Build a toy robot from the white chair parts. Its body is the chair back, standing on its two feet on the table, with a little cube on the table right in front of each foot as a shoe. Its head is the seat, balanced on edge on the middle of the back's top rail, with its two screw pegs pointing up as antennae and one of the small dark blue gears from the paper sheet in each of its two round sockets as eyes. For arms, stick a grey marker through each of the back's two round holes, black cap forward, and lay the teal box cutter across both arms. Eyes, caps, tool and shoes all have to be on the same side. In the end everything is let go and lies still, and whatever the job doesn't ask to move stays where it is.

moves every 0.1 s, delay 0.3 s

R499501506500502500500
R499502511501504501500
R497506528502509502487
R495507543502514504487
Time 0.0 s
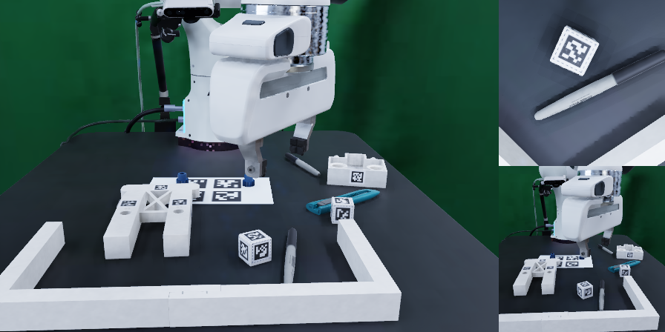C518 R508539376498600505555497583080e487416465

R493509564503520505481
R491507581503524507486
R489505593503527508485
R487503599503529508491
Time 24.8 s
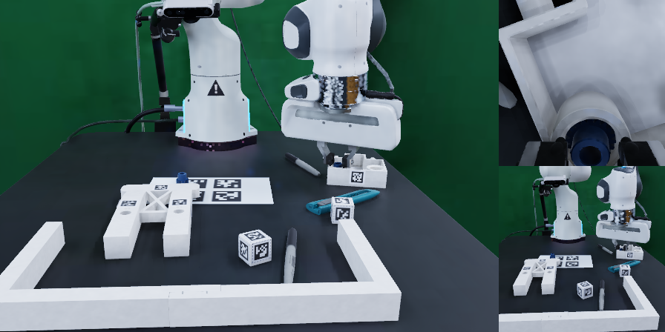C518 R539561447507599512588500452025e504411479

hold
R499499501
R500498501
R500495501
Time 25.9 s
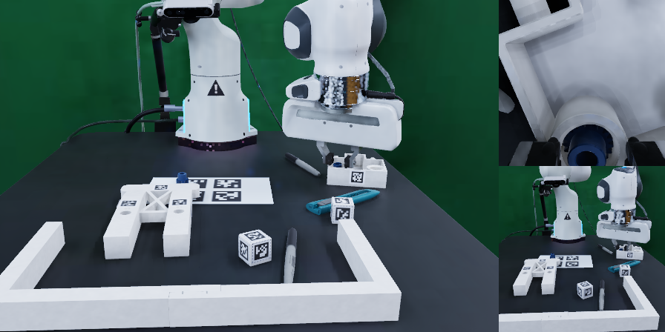C518 R540561448507599512587500451025e504411479

R497486503499499501492
R497487503499499500492
R496487503499499500493
R497488502499499500494
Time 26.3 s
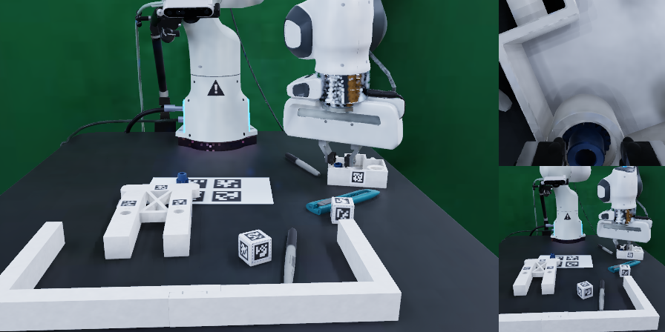C518 R540561447507599511587500450018e504411480

R498490502500499500495
R499493501500499500495
R500498500499499501506
R500502499
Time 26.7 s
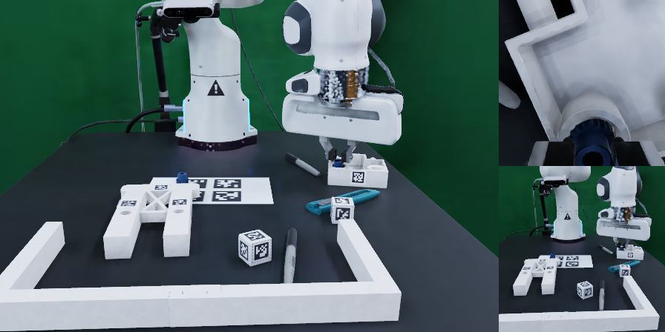C518 R539558448507599511587500450014e503410482

R501507499497500502500
R501510499496500502500
R501512498495500502500
R501515499494500503500
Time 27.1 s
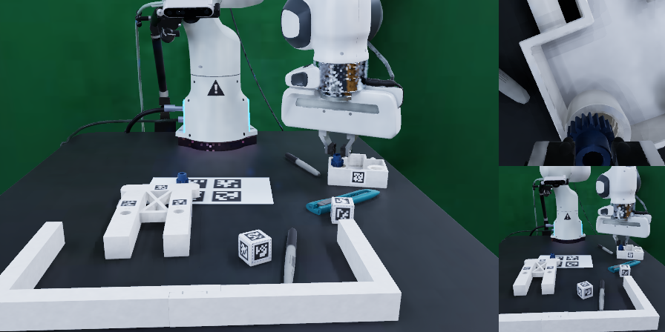C518 R539557449505599510587500451014e503408484

R501518498494500503500
R501520497495500503500
R502523497496500502500
R501525496497500502500
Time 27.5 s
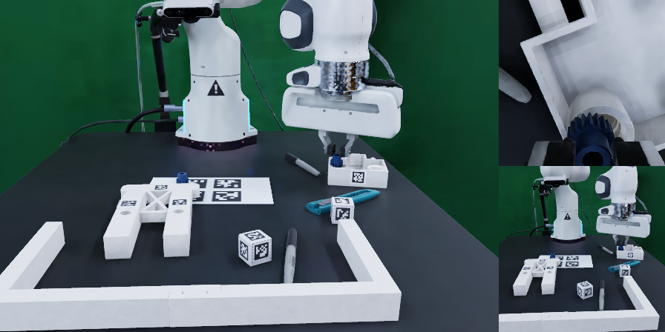C518 R539557449503600505587500451014e504408486

R500529496498500502500
R500532496498499503500
R499534496499499503500
R499536497500499503500
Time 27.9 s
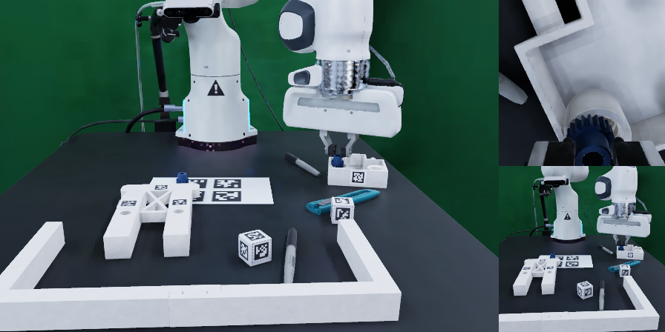C518 R539558449503600501587498450014e507409486

R501532494
R502527493
R502524493
R502524493
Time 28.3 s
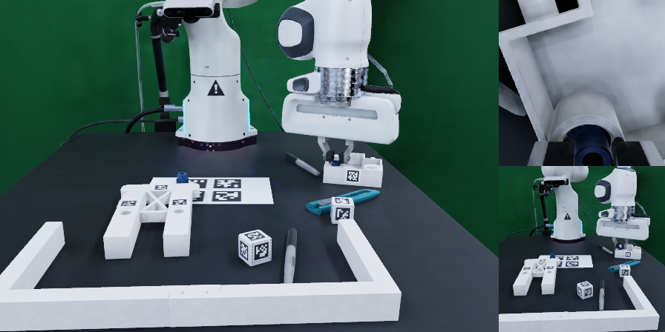C518 R539561450502600500587499451014e510411484

R502523493
R502522493
R502522493
R502522493
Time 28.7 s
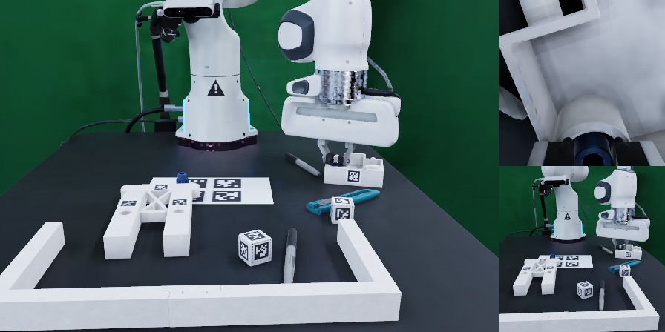C518 R538562450501600501587499451014e510411484

R502522493
R502522493
R502522493499500501514
R502522493499500501509
R502522494
R501522495
R501522495
R501522495
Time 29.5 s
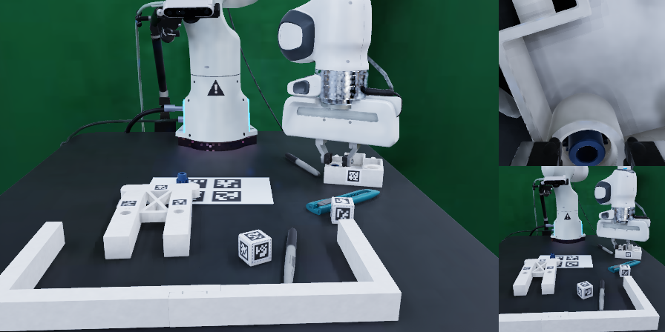C518 R539562449502600500587498451024e510411484

R501521495
R501519495
R500515496501500501500
R500510497
R499503498502500501500
R498497499503500500500
R498492499503500500500
R498488498
R498488498
R497490498
R496495498
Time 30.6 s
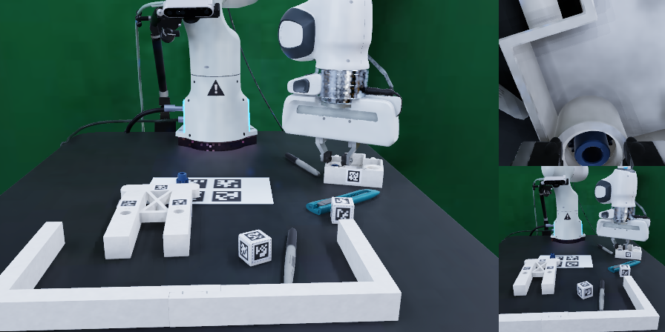C518 R539560450501600502587500450023e508410485

R496498498
R497501497
R497502497
R497502496
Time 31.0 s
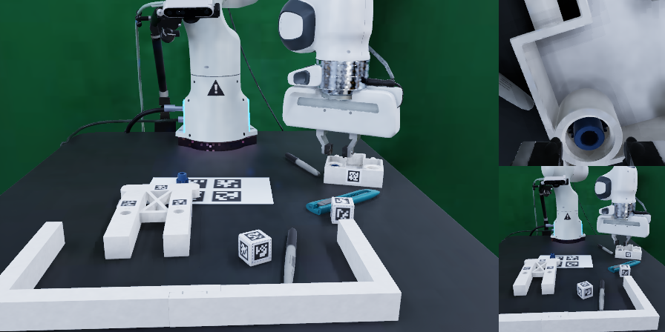C518 R539557450502600502587499450023e506408487

R498502496
R498502496
R498502496
R499502497
R499502498
R500502498
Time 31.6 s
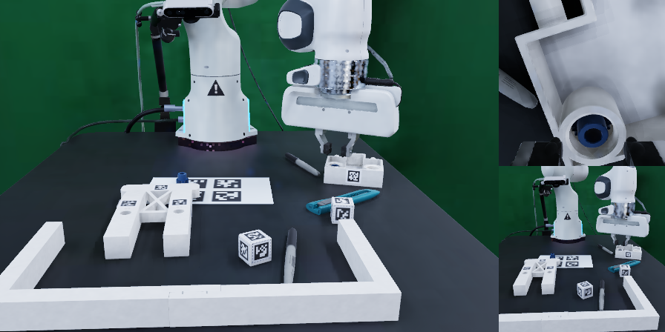C518 R538558450502600502587500450023e506408487

R501502499
R501502499
R501502499
R501502499
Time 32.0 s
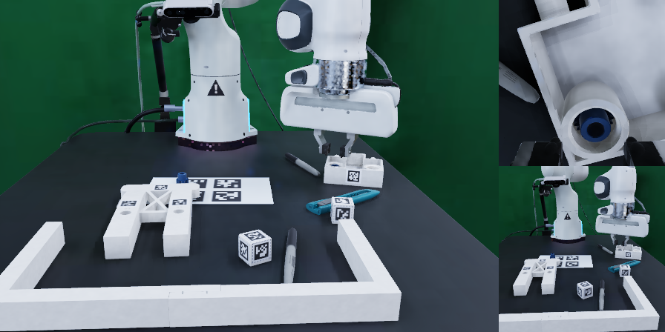C518 R538558450502600502587500451023e506408487

R501502499
R501502499
R501502499
R501502500
R501502500
R500502500
R500502500
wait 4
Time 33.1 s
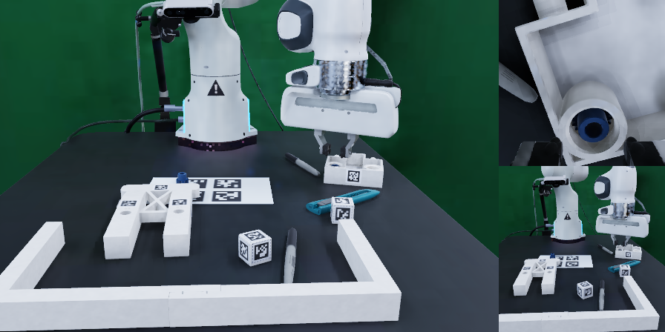C518 R538558450502600503587500451023e506408487

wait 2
R500495500
R500491500
R493484499502497499500
R486477499503494499500
R469471497505487498508
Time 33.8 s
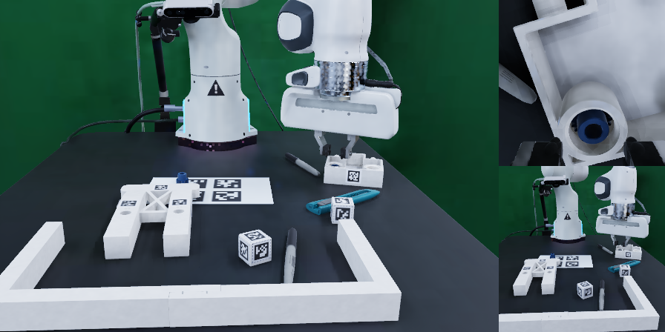C518 R538558449502600503587500451023e506408487

R455467495507482497508
R435472495509474495512
R421479496511470495509
R412487497512467495509
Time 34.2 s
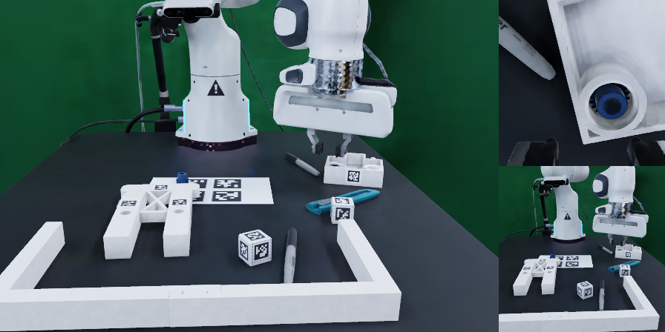C518 R529555446500600510594503466032e499406488

R410492497513465496505
R413494496513464498500
R417495495513464499500
R430495493511468500500
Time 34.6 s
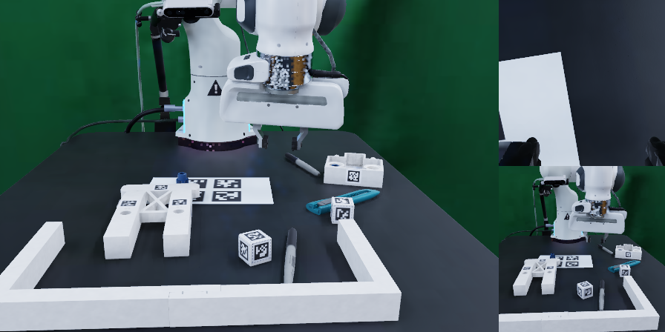C518 R501553443497597523600503502042e489404489

R441497492510472500500
R460500493507480501500
R474502495506485501500
R488503497504491501500
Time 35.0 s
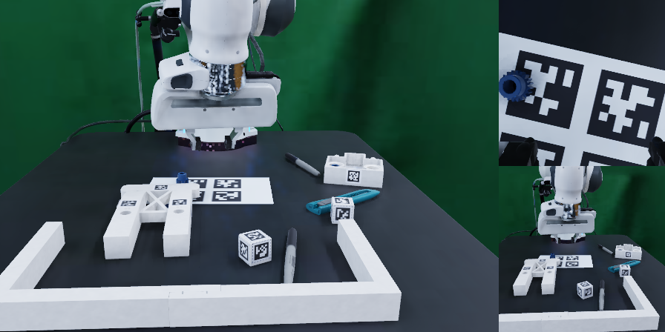C518 R480552441488594531595501532042e483404487

R496502499503495500500
hold
hold
hold
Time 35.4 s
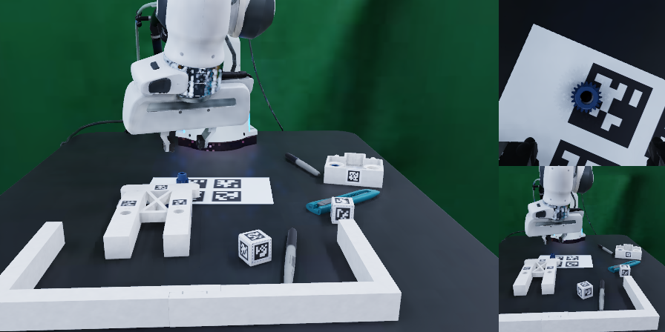C518 R473552440484593534590500543042e482405485

hold
R501501500
R501503501
R500509503
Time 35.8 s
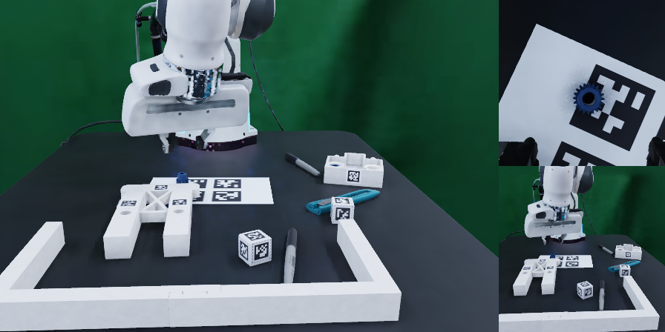C518 R473552440484593534590500544042e482405484

R499515505
R498522507
R497528509
R496529510
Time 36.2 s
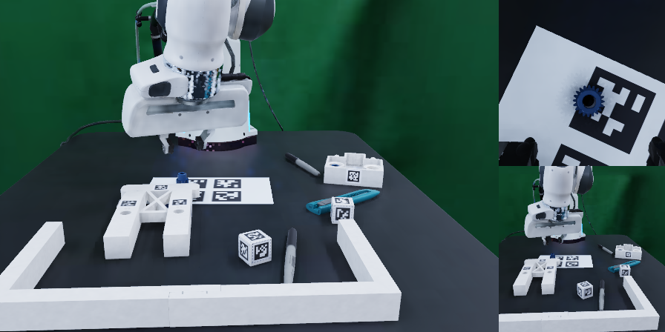C518 R473553441483592535590500544042e482406483

R496528510
R497522509
R498517507
R499511505
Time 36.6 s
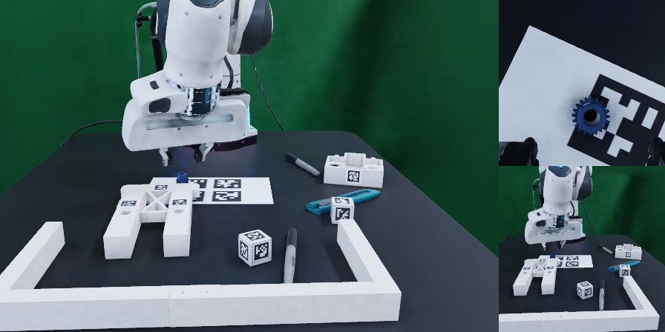C518 R471561443483592535590500544042e484409476

R500507503
R501504502
R501503501
R502502501
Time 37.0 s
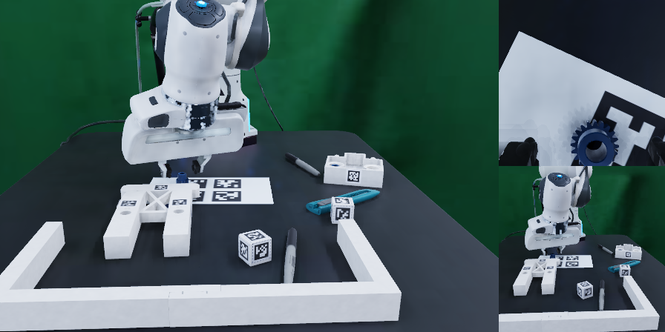C518 R470565444482592536590500545042e485412471

R502502501
R502501501498501499495
R502501501498501499495
R501501502498501499492
R501501503499501499492
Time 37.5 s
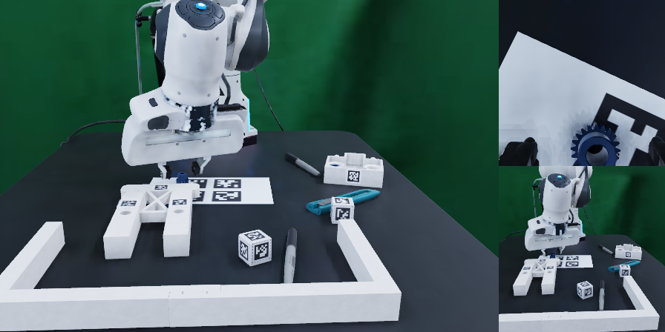C518 R470565444483592535590500545041e485412471

R501501503499501499492
R502500502500501500492
R502500501500500500492
R502499500500500500492
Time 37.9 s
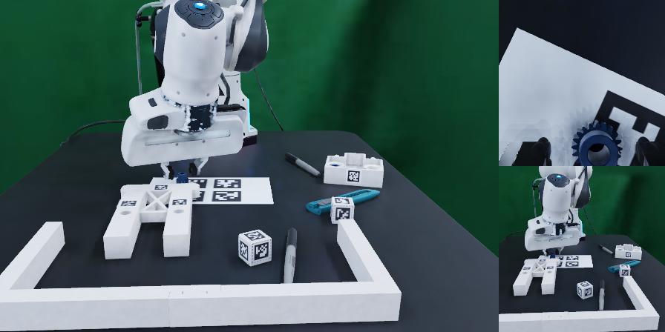C518 R470566445483593534590500544030e485412471

R501499500500500500492
R501499500500501500492
R501499500500501500493
R501499500500501500494
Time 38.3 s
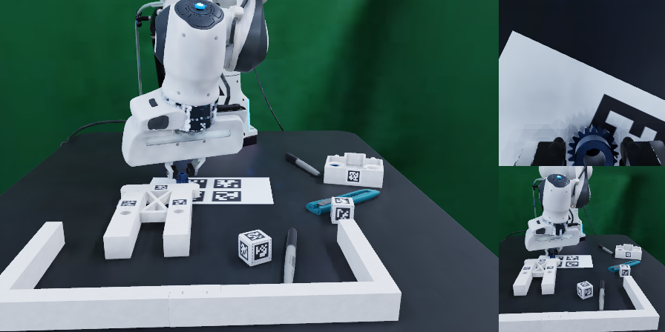C518 R471566445483593534590500544018e485412471

R501499500500501500495
R501499500500501500495
R501499500500501500506
hold
